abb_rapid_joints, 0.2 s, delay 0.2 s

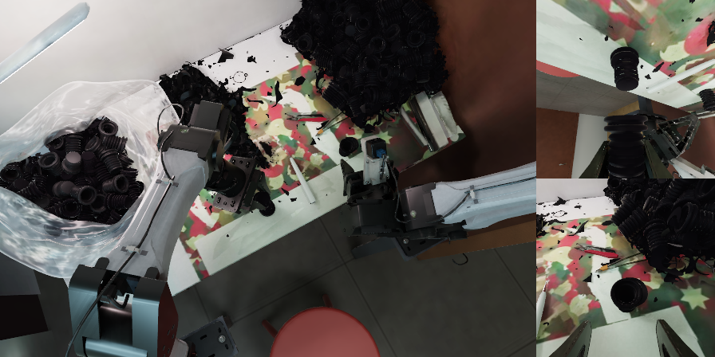R joints 68 67 19 -24 60 70, 199 -201 65, 86 -18 -47, -20 -98 -1, 58. L joints -38 106 82 -68 36 -79, 205 27 113, -38 -46 -80, 69 -72 8, 29. Camera 51 91 798, 26 -13 -96, -45 -89 0
T_ROB_R: MoveAbsJ [68.4,67.4,19.2,-24.3,60.0,70.4], vmax, fine, tool0;
T_ROB_R: g_MoveTo 58.1;
T_ROB_L: MoveAbsJ [-37.8,106.5,82.3,-67.8,36.5,-78.9], vmax, fine, tool0;
T_ROB_L: g_MoveTo 29.4;

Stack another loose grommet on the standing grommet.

T_ROB_R: MoveAbsJ [68.3,67.6,19.2,-24.2,60.0,70.3], vmax, fine, tool0;
T_ROB_R: g_MoveTo 57.5;
T_ROB_L: MoveAbsJ [-36.5,110.5,79.2,-63.6,45.9,-82.7], vmax, fine, tool0;
T_ROB_L: g_MoveTo 25.3;
